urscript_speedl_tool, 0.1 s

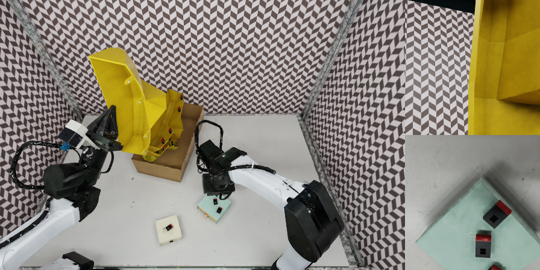R 39 760 380, -12 98 16, 99 10 10, 28. L -225 399 416, 39 -65 65, 89 9 -44, 3. Camera 870, 0 77 64, 100 0 0

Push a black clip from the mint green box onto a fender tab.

speedl(in_tool([0.000, 0.000, 0.000, 0.00, 0.00, 0.00]), a=5) # right
rq_move(179) # right
speedl(in_tool([0.000, 0.000, 0.000, 0.00, 0.00, 0.00]), a=5) # left
rq_move(255) # left
